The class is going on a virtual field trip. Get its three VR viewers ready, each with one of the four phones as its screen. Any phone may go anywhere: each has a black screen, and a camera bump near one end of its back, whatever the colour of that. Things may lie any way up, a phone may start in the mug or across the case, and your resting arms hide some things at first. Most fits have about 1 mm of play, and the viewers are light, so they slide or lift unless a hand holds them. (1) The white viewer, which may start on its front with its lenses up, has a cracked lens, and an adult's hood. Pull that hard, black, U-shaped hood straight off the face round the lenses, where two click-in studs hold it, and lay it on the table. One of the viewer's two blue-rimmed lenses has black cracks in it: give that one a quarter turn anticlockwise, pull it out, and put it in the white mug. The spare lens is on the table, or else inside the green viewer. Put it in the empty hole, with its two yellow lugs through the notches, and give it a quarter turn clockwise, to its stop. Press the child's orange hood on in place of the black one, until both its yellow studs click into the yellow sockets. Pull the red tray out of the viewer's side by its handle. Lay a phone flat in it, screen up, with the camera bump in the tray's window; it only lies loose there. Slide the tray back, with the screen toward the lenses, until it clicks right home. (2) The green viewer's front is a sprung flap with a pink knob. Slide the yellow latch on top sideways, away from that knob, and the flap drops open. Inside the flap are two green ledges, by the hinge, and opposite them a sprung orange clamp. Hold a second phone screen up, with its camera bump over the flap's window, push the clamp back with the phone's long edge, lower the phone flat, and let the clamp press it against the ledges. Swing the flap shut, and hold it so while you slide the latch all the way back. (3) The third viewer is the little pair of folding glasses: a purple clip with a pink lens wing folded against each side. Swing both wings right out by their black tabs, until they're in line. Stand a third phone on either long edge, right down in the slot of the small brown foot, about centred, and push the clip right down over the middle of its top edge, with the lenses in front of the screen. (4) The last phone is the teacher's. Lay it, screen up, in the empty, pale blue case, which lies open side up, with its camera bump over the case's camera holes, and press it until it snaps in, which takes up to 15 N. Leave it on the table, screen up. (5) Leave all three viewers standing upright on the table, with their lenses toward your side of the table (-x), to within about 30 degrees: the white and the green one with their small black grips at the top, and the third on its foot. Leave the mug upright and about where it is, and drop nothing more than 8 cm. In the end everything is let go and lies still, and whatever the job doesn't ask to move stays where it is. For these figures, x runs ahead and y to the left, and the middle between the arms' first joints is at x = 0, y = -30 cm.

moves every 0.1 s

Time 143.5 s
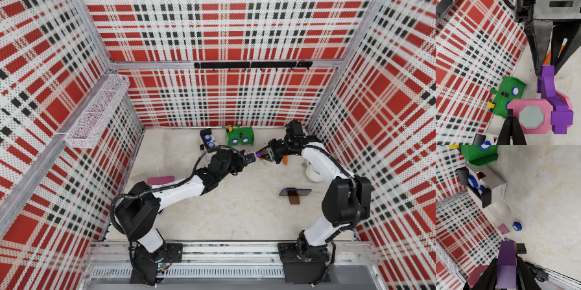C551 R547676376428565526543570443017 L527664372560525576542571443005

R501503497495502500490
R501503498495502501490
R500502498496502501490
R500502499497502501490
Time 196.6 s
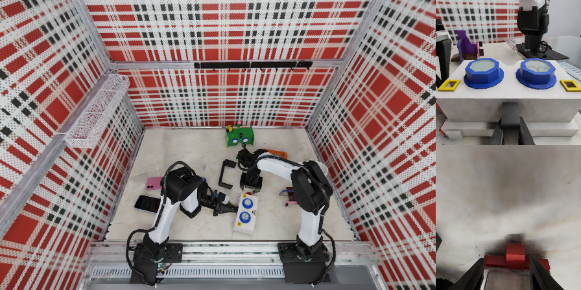C551 R537717347495599487596501474046 L521714323596509473473500404016

R506515496499502496500
R506514497499502496500
R506513497499501497500
R507513497498501497500
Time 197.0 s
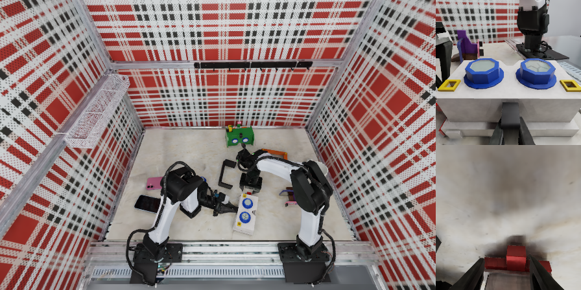C551 R537718347495599487596501473046 L521714323596509473473500404016

R507512496498501496500
R507512497498501496500
R506511497498501497500
R505509498499501498500
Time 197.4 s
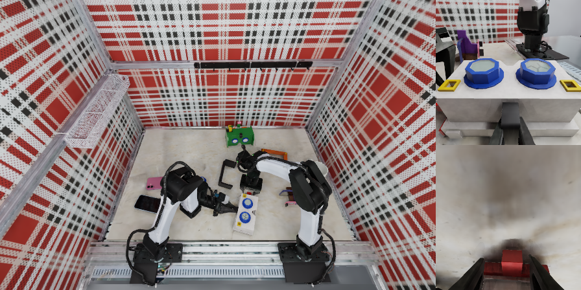C551 R539720346497599486596499473046 L521714323596509473473500404016

R503505499
hold
hold
hold
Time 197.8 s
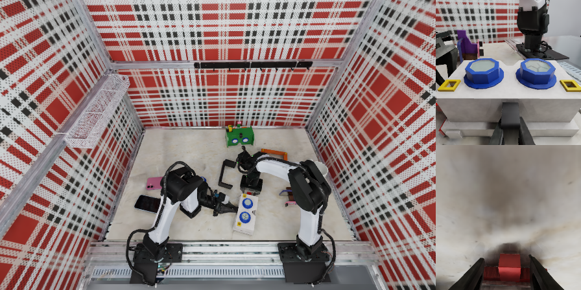C551 R539721346498599486596498473046 L521714323596509473473500404016

hold
hold
R500499500500500500464
R500499500500500500464
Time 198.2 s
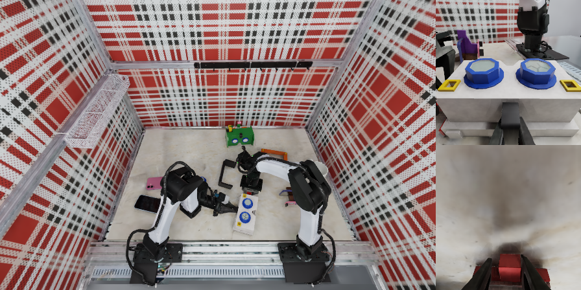C551 R539721346498599486596498472025 L521714323596509473473500404016

R500499500500500500481
R498499500500500501489
R497499500500500501489
R498499500500500501489
R498499501 L496516497492499506490
R498499501 L492531495485497513490
R501498504499499500490 L491537493482496515490
R504497507498498500490 L490543491479496517490
R507497517 L490542490480496517490
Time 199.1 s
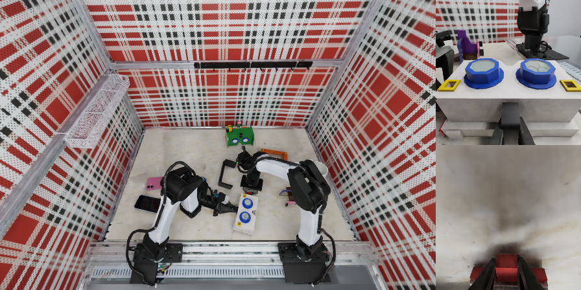C551 R540721345499599484596496473021 L521714323596509473473500404016

R510497527 L490542491480496517490
R513497539500499499490 L490542490480496517490
R515497546 L490542491480496517490
R514497543 L490542491480496517490
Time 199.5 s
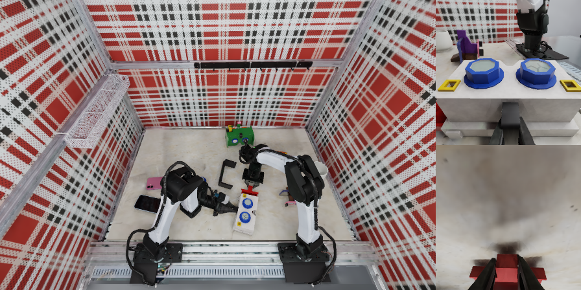C551 R543721356499598482596496473021 L521714323596509473473500404016

R514497541 L490542491480496517490
R514497540 L490542490480496517490
R514497539 L490542490480496517490
R514497539 L490542491480496517490
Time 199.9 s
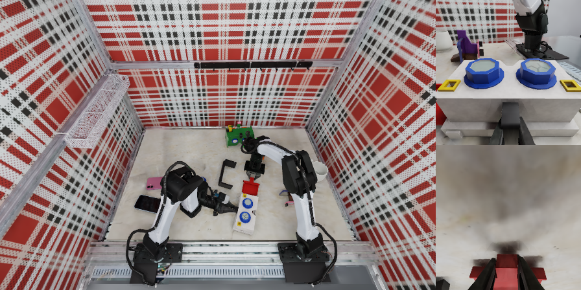C551 R546721369499598482596496474021 L521714323596509473473500404016

R514495542 L489542490480495517490
R511494538503501500490 L493528493486497512490
R507496529503501501490 L496515495493499506490
R502497516 L498506497497500503490
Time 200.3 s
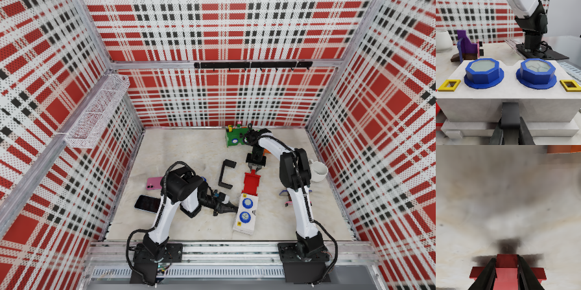C551 R549720380499599484596496474021 L521714323596509473473500404016

R500497511 L500498499501501499490
R501498508 L499499498
R501498507
R501498507
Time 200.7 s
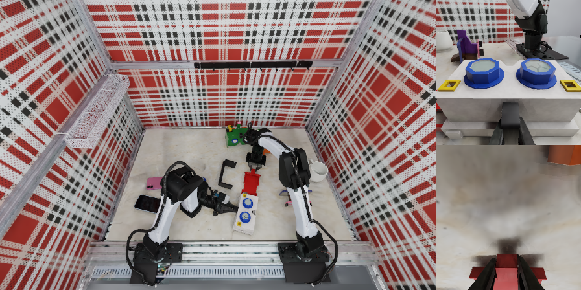C551 R549720380499599484596496474021 L521714323596509473473500404016

R501498506
R501498506
R500498505
R500498504
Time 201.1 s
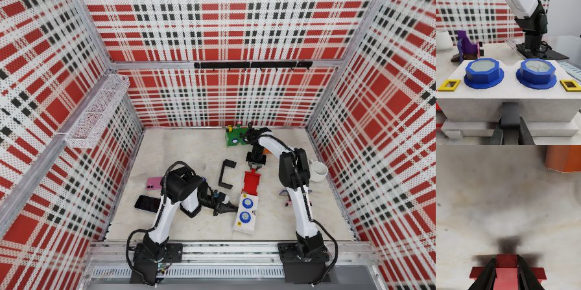C551 R550720381499599484596496473021 L521714323596509473473500404016

R500499503
R500499502
R500499502
hold
R499499502
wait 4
R500499502
R500499502
R500499503
R500500503
R500501503
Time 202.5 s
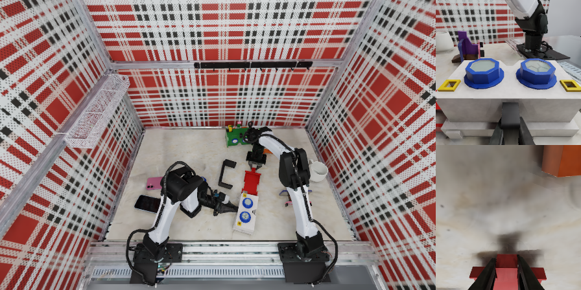C551 R550719382500599485596496473021 L522714323596509473473501404016

R500502502 L499501498
R500502502 L499501498
R500502502 L499501498
R500502502 L499501498
R500502502 L499501498
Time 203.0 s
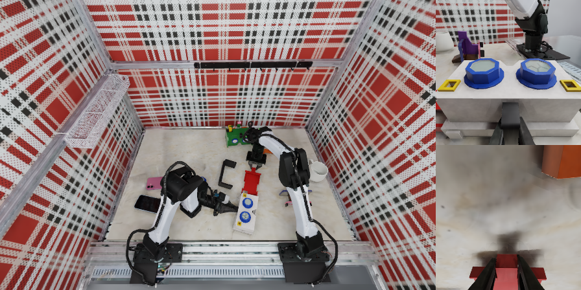C551 R550719382500599485596496473021 L522713323596509473473501404016

R500502502 L499501498
R500502501 L499501498
L499501498
L499501498
L499501498
L500501498
L500501498
L499501498
R500501501500500500526 L499501498499501501525
R499501501500500500526 L499501498499501501525
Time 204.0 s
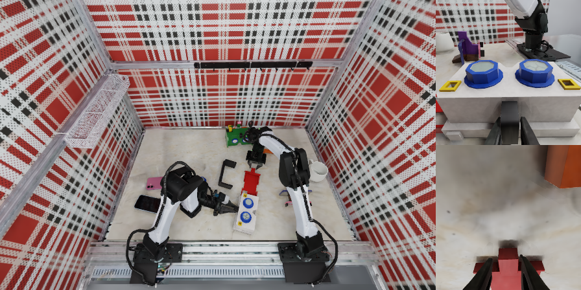C551 R549720385497599488596500472037 L521714323596509473473503404031

R501500497498500499518 L499500498498501501518
R502501487494499497500 L500499498496500501500
R502501484493499497500 L500498498496500500500
R502502484494499497500 L500498498497500500500
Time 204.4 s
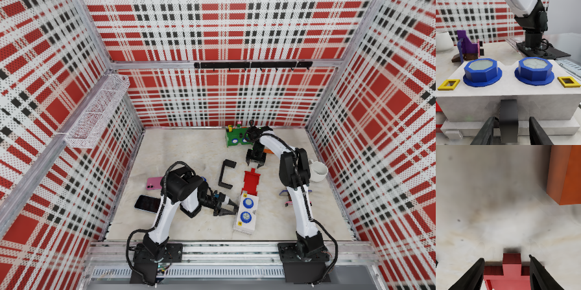C551 R549720386496599489596501472046 L521714323596510473473502404040

R504494485493500497500 L487493498495501502500
R505487486493500497500 L475489497494503504500
R503478491495500498500 L460484505496496508500
R502473496497500498500 L451479516500489511500
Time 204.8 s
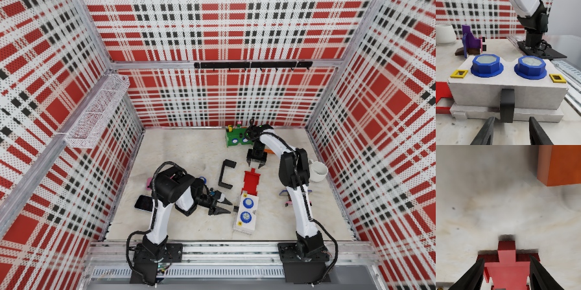C551 R550715384498599486596498472046 L514711325597514478478496403040

R501477499499500499500 L445491518501481519500
R501483501500500499500 L443508516500476526500
R502493497 L442519513497474532540
R502498497 L441523513496474536540
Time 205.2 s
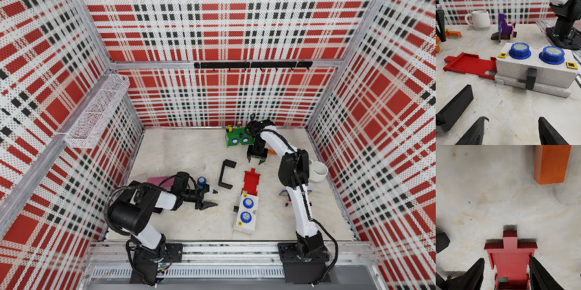C551 R550710385497599487596499472046 L497706334594533505505501400069

R502500497 L439520514496477539533
R502500498 L438517514496480541513
R502500499 L437514516496484543506
L436512514495487544500
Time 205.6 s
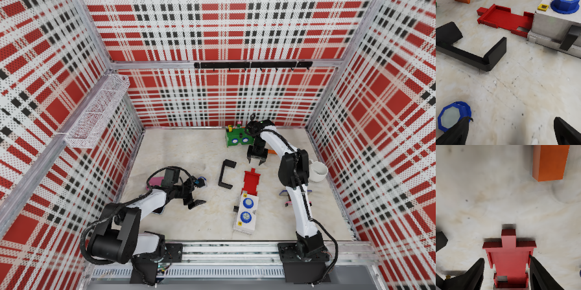C551 R550710384498599486596498472046 L480708342572564524526508404092

L435510512493490545500
L435506511492493545500
L435503511490497545500
L435503510487499545500
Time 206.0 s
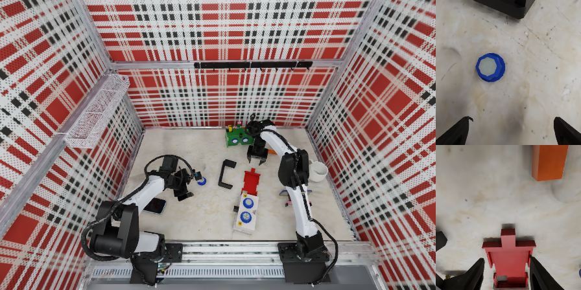C551 R550710384498599486596498472046 L463708351538589526528515405092

L435502509484502544500
L436499507482504543500
L437496508480507542500
L439494508478509540500
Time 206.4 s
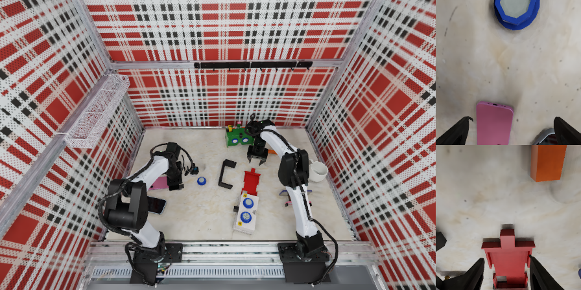C551 R550710384498599486596498472046 L447708359501599512520512403092

L445497510480509535500
L450500511481509530500
L465505501486506519500
L479508495491503509500
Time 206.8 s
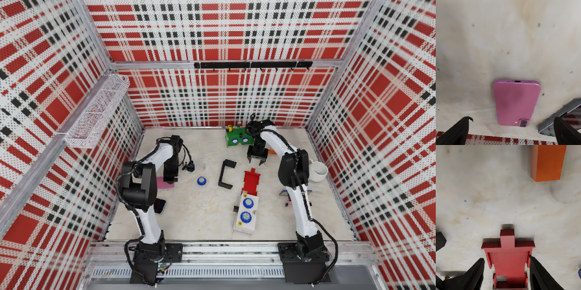C551 R550710384498599486596498472046 L436711366477597501511503401092

L488504489495501504500
L493501490496501502500
L494500491496501502500
L495498492497501502500
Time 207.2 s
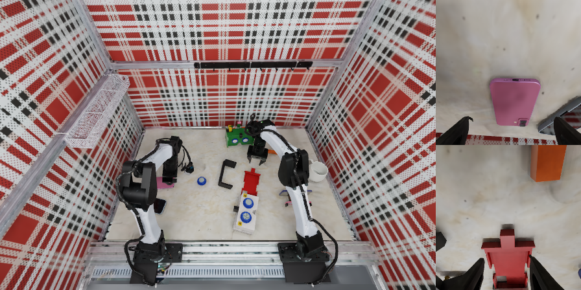C551 R550710384498599486596498472046 L435712366476597499511502401092

L495498492497500502500
L495499492497500502500
L495499492497500502500
L496499493497500502500
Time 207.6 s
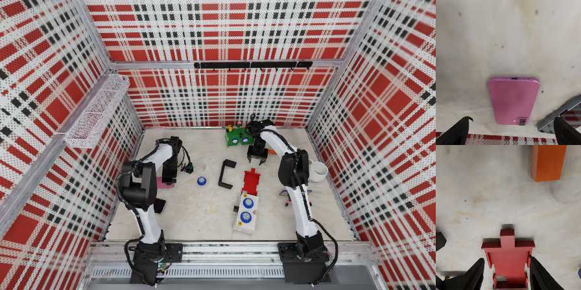C551 R550710384498599486596498472046 L434712365475597498511501401092

L497498494
L499498496
L500499498
hold
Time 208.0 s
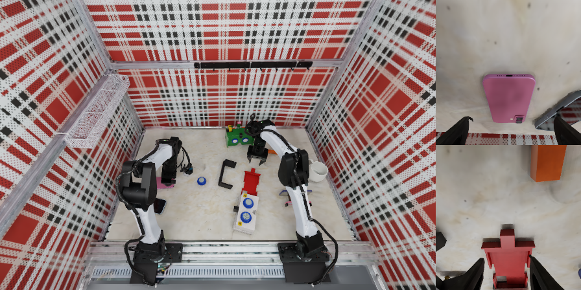C551 R550710384498599486596498472046 L434712364474597496511499401092

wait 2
L499502502
L498506504502500500500
L497511504
L496515505
